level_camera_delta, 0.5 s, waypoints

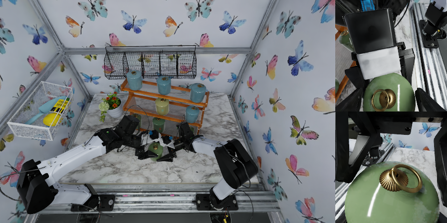R -53 728 322, -93 22 -28, -29 -2 96, 75. L -58 671 321, 78 63 3, 4 0 -100, 73. Camera 872, 0 78 63, 100 0 0

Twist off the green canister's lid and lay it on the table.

R504508506498505496459 L502501507500445500459
